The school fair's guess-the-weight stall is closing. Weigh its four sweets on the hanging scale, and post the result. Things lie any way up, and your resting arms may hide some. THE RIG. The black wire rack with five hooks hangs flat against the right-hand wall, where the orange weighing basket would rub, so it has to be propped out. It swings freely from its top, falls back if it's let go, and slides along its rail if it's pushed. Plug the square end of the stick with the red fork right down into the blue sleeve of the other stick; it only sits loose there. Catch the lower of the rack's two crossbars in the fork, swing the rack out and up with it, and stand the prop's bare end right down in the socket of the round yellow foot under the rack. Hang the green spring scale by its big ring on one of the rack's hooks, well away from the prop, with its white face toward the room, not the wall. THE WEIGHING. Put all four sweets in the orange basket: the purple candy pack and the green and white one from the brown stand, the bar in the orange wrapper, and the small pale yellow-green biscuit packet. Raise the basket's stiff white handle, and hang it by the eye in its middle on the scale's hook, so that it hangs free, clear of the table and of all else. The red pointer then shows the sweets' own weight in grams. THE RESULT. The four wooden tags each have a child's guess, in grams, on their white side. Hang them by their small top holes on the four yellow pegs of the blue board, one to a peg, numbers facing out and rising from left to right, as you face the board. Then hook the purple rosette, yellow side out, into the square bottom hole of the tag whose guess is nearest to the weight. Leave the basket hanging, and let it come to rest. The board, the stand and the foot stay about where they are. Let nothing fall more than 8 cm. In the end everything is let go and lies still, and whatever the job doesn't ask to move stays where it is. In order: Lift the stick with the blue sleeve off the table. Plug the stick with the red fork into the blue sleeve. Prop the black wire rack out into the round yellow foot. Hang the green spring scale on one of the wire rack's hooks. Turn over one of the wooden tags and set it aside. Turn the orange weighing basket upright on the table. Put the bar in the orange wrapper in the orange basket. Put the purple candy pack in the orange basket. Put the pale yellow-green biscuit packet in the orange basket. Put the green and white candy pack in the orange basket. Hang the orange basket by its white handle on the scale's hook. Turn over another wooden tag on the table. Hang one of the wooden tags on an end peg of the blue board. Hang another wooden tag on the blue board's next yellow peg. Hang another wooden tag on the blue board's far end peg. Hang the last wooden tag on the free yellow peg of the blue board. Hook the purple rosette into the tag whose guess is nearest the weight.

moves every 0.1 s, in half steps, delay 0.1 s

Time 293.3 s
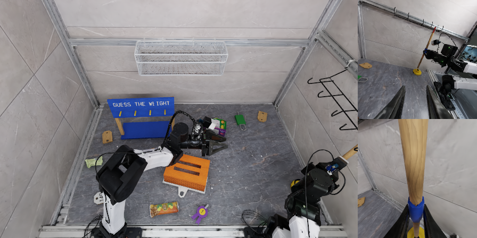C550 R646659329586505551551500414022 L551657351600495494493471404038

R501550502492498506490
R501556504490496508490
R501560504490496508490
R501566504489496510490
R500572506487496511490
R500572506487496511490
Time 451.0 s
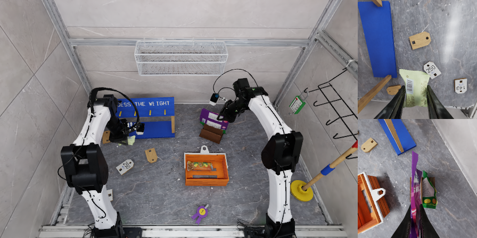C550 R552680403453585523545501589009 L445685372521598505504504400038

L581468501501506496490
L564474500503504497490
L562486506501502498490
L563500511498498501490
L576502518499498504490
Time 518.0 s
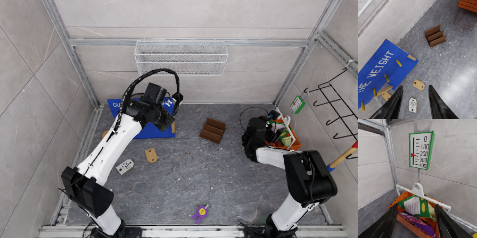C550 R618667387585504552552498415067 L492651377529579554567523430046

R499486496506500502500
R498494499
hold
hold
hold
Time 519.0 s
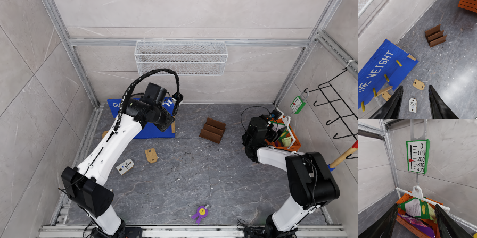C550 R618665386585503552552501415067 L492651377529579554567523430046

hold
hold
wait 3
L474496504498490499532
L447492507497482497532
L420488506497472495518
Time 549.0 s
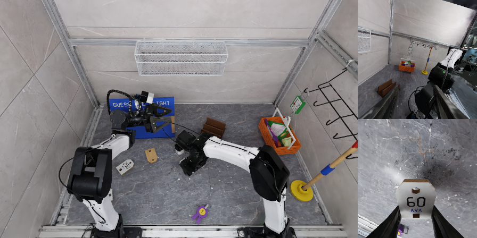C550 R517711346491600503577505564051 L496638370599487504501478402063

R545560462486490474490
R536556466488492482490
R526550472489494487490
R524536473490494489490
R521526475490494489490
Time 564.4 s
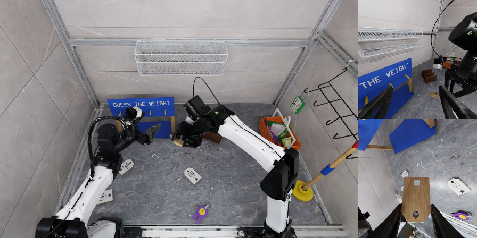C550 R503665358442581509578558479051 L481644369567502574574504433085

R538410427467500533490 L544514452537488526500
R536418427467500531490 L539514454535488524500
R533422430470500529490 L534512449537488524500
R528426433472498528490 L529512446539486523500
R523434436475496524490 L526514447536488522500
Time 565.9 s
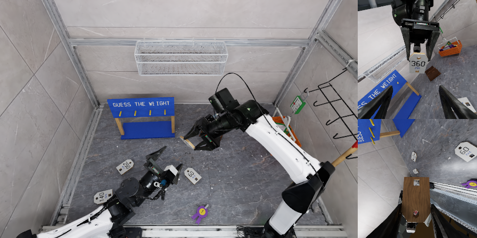C550 R512646344426567494564567461051 L500653335565486575565562455085

R499506504 L505512505513490506500
R499506504 L499500510508492500500
R499506504 L498492514507494496500
R499504504 L501488513505496495500
R499504504 L504488516505498495500
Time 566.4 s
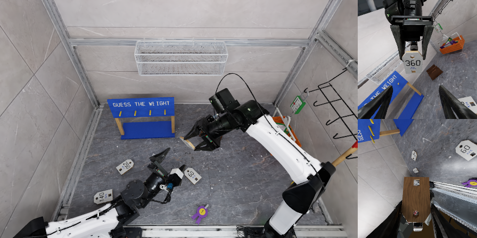C550 R512646344426567494564566461051 L503657337564488576562567459085

R499502504 L504482516506498493500
R499502504 L502476509508500492500
R499502504 L499476504508500492500
R499502504 L498476499508500494500
R499502504 L501480498506502493500
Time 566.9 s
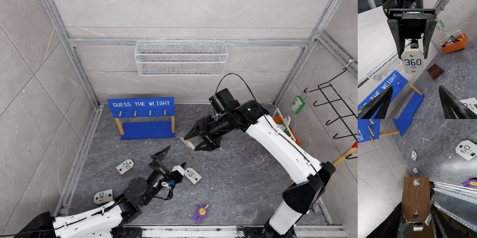C550 R512646344426567494564566461051 L503657339562488577563567460085

R499502504 L501482498505502495500
R499502504 L501484498505502495500
R499502504 L501486498505502495500
R499502504 L501488498
R499502504 L500494500
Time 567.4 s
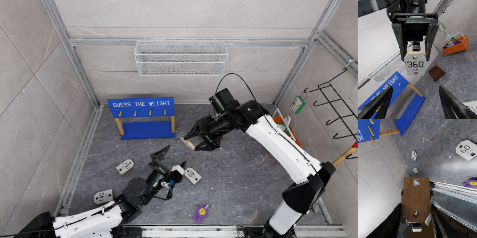C550 R512646344426567494564566461051 L503655339562484577564566461085

R499502504
R499502504
L502504501
L500504500
hold
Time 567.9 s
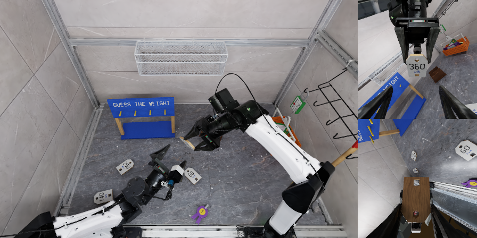C550 R511647344426567494564566461051 L503655339562484576564566461085

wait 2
L510502511
L517500523
L526496534
L528488536501502496500
L519482524503502495500
L518480519504502493500
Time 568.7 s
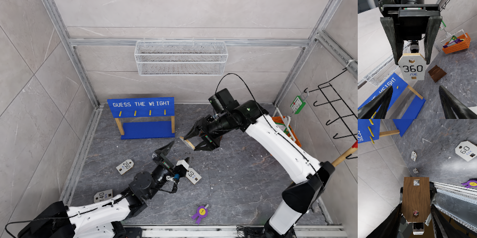C550 R511647344426567494564566461051 L507656345562487577563567461085

L516482517502504492500
L514488516502502494500
L513490514
L511490511
L511490511
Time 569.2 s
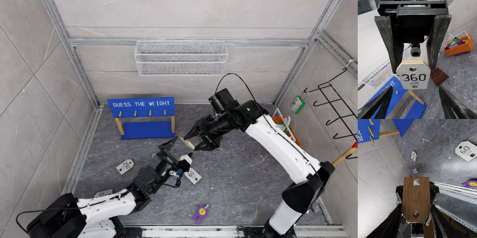C550 R511647344426567494564566461051 L510655348563485576563567461085

L511492513
L511492513
L511494513
L508494510
L505496505
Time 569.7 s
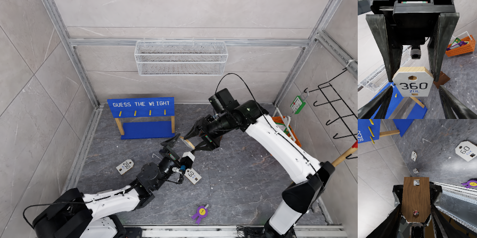C550 R511647344426567494564566461051 L512653351563484576564567462085

hold
hold
hold
L500500500499502496460
L500498500499502498460
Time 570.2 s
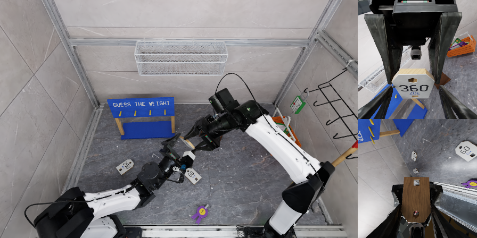C550 R511647344426567494564566461051 L513653351563484576564566461068

L500500500499500498460
L500500500499500498460
L500500500498500499460
L500500500499500498460
R500500500500500500514
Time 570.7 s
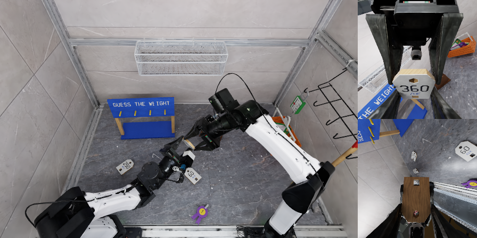C550 R511647344426567494564566461051 L513653351563484576564566461051

R500500500500500500514
R500500500500500500513
hold
R515488500
R529474501
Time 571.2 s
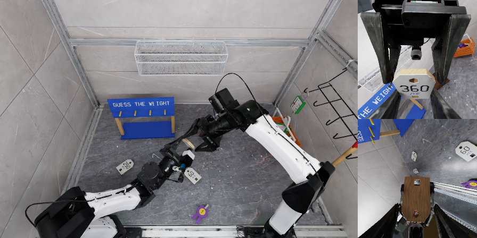C550 R512646345426567495563567461063 L513653351563484576565564460051

R549458501
R563454496
R549474488491496496500
R528496479487494494500 L497506512494496500490
R510514472485492496500 L494514523485492496490
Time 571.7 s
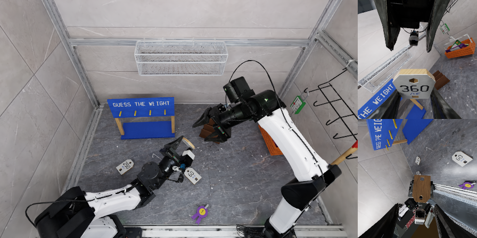C550 R521636349425567501561570463064 L513653351563483576565564460051

R501518473486492496500 L491522541473486493490
R499512479488494499500 L486536554462480488490
R520514503497502497500 L482544559458478487490
R540516529507508496500 L479550556456476486490
R546514539514510495500 L479548546461480490490
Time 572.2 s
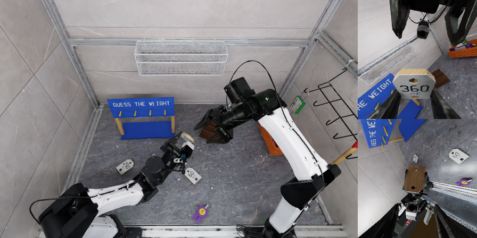C550 R523639348427568498563567462064 L512655359554491583574553457051

R554512554522516494500 L476546543462478488490
R554510560533516494500 L474546545462476486490
R547504550533514494500 L475542539468478489490
R546498552533516494500 L470546542466474487490
R546494552535516493500 L466548543463472484490
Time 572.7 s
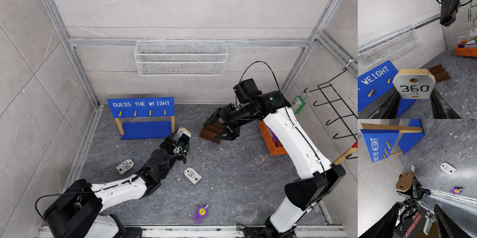C550 R532644358430570510562568462064 L509660367544503590583538459051

R535492538528512495500 L461550547461466482490
R524488525522510495500 L456552548460464481490
R511484513517506498500 L451554545460460479490
R509484506515504498500 L448554542462458480490
R510484503513504499500 L443554537464456480490
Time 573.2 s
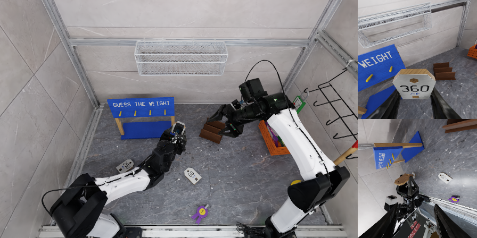C550 R536645363432570519562570464064 L503665376526516595594519471051

R508484502511504499500 L439554534466454481490
R506486500509502498500 L436552531468454481490
R504492501506502500500 L435552528472454482490
R503498503 L440546530476460488490
L451542530479466492490
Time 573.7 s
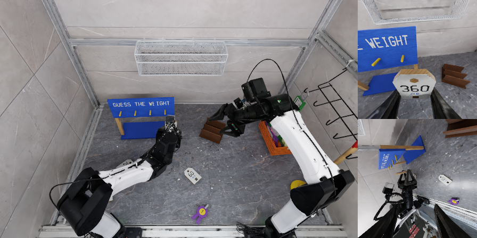C550 R537643363432570523562571467064 L494670384506528596600502493051

L460536525485474496490
L470528521488482499490
L475524516491488502490
L481520518493492504490
L485518517493494504490
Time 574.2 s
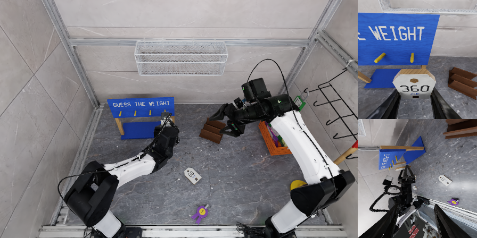C550 R537643363432570523562571467064 L490673389498532595600498502051

L488516515495496505490
L490514516495498505490
L492514514495498505490
L495510511495500503490
L497508505
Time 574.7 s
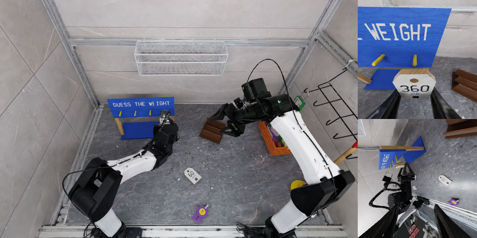C550 R537643363432570523562571467064 L489674392496533594600499504051

L496510501495500505490
L494510500495500505490
L494508500495500505490
L494510498495500505490
L496510499495500505490
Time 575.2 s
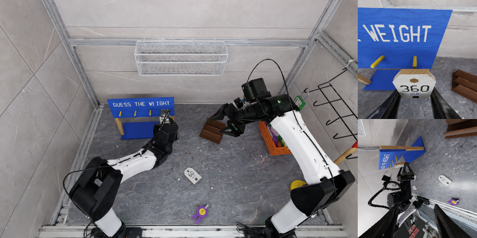C550 R537643363432570523562571467064 L489674393496533594600499504051

L499510498
L499506498
hold
hold
hold
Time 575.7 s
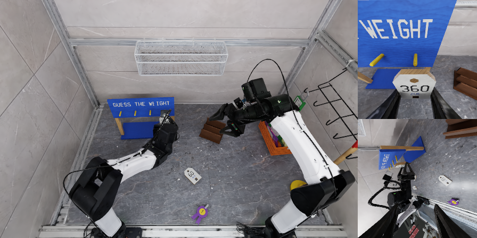C550 R537643363432570523562571467064 L489676392496535594600501504051

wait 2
L500500506
L499502510
L500504516
L499504518
L500498515
L502494509
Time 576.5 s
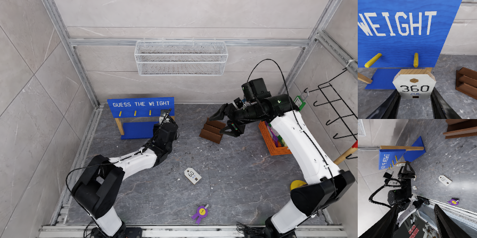C550 R537643363432570523562571467064 L488678394495537593600502505051

L505490505505500497490
L505488505505500497490
L503488505505500497490
L503488505505500497490
L503490503
L503494503
L501494502
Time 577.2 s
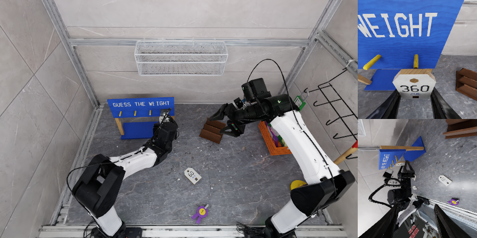C550 R537643363432570523562571467064 L488677395495535593600501504051

hold
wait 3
L499502502
L501502504
L500502508
L500502508
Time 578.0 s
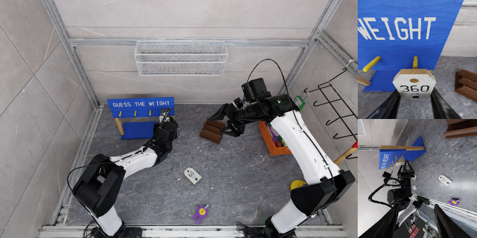C550 R537643363432570523562571467064 L489676396496535594600501504051

L498502506
L499502504
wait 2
L499500504
L498502508
L497502510
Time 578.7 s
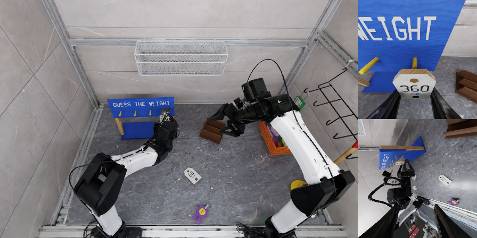C550 R537643363432570523562571467064 L489677397495535594600501505051

L498502508
L500502508
L500500508
L500500506
hold
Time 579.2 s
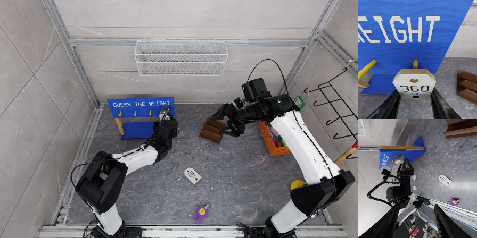C550 R537643363432570523562571467064 L488677399495535594600501505051

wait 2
L500502506
L499502510
L500504516
L497504518
L499502518
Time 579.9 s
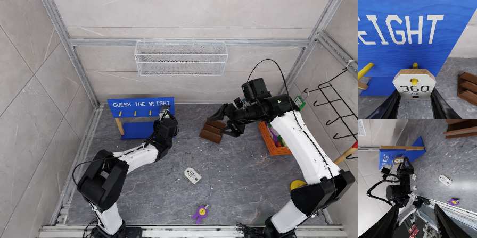C550 R537643363432570523562571467064 L488677401495535594600501505051

L499502518
L499502512500500500514
L500502506500500500511
L500502500500500500510
hold
